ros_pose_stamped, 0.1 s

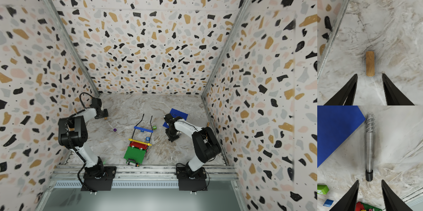R 232 -177 36, -1 4 -100, -89 -46 -1, 49. L 427 396 60, 47 16 -87, 33 -94 0, 53. Camera -133 -52 872, 64 -3 -76, 0 -100 4
right_pose: {position: {x: 0.2325, y: -0.1772, z: 0.0359}, orientation: {x: -0.855, y: 0.518, z: 0.012, w: 0.014}}
right_gripper: {position: 0.0486}
left_pose: {position: {x: 0.4268, y: 0.3957, z: 0.0604}, orientation: {x: -0.953, y: -0.162, z: -0.253, w: 0.042}}
left_gripper: {position: 0.0534}

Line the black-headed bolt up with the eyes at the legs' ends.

right_pose: {position: {x: 0.2337, y: -0.1780, z: 0.0228}, orientation: {x: -0.855, y: 0.518, z: 0.009, w: 0.001}}
right_gripper: {position: 0.0482}
left_pose: {position: {x: 0.4269, y: 0.3955, z: 0.0605}, orientation: {x: -0.953, y: -0.162, z: -0.253, w: 0.043}}
left_gripper: {position: 0.0540}
